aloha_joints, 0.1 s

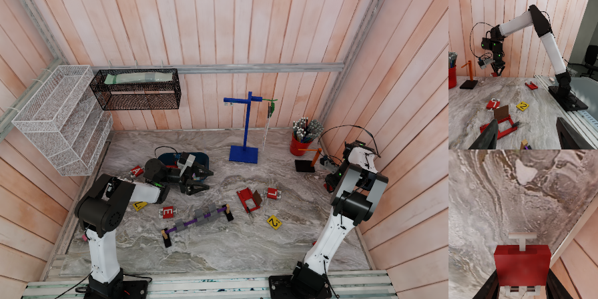R joints -33 125 99 -64 0 -55, 352 -533 49, 0 0 -100, 37 -93 0, 45. L joints -23 116 54 81 79 -27, 310 -6 211, -21 -98 6, -96 22 16, 62. Camera -114 -51 893, 64 -2 -77, -3 -100 0
[-0.403, 2.028, 0.945, 1.410, 1.376, -0.478, 0.68, -0.575, 2.184, 1.732, -1.115, -0.003, -0.959, 0.50]

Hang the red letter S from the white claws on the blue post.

[-0.403, 2.028, 0.945, 1.410, 1.376, -0.478, 0.68, -0.573, 2.184, 1.733, -1.117, -0.002, -0.958, 0.44]
